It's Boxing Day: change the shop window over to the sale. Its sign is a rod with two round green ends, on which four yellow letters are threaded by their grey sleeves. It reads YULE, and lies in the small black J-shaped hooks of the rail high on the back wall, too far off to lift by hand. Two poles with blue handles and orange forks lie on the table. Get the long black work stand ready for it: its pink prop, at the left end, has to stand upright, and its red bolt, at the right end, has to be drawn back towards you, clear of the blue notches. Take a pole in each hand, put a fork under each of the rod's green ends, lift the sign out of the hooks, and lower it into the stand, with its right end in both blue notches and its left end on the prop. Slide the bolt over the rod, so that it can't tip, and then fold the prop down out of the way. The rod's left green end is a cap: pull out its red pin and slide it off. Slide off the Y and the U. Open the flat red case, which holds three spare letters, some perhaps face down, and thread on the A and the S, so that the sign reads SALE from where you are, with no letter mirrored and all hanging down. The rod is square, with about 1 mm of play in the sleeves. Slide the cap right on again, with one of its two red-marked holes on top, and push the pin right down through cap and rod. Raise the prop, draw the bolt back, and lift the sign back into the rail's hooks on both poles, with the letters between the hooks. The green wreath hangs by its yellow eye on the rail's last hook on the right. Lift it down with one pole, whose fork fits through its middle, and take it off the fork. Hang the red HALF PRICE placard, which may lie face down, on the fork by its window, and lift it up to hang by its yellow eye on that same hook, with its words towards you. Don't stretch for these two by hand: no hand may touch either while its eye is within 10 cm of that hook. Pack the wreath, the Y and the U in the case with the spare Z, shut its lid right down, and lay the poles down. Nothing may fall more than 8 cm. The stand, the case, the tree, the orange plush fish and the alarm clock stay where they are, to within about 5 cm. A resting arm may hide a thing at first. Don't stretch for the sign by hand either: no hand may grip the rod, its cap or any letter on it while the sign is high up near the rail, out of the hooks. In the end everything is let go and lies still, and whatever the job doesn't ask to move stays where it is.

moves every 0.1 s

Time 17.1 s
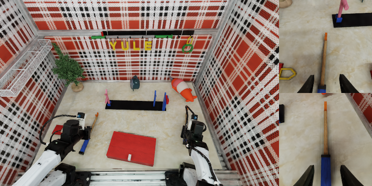C550 R577705347518570570597500475045 L421694346508569572599501488045

L492530470485504502500
L494527474487503501500
L495524477489503501500
L494523478489502500500
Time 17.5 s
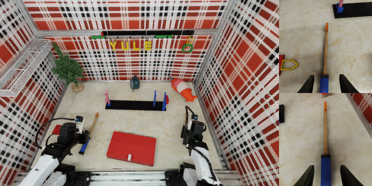C550 R577705347518570570597500475045 L418697341509573568599501486045

L494521480490502500500
L496520482490502500500
L497520483491502500500
L497520483491502500500
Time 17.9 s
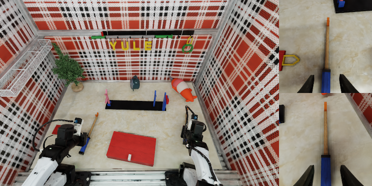C550 R577705347518569570597500475045 L417698338509575566599501485045

L497519484492501500500
L498517487492501500500
L499516489493501500500
L500515491493501499500
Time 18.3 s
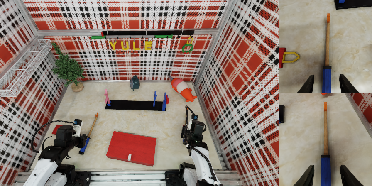C550 R577705347518569570597500475045 L416699336509576564599502484045

L500514492494500499500
L500514493494500499500
L500513493495500499500
L500512494495500499500
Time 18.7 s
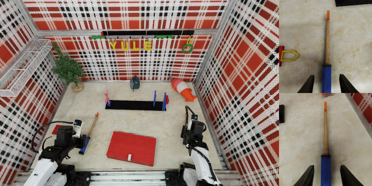C550 R577705347518569570597500475045 L416701335510578562599501484045

L500509495496500500500
L500505498
hold
hold
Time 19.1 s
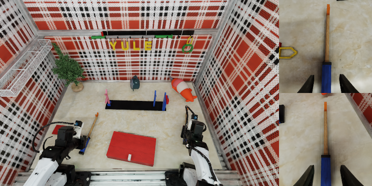C550 R577705347518569570597500475045 L416703335510579560599500484045

hold
hold
R500511500 L500510500501501500500
R500520501 L500519500501502500500
R499520500 L501518500
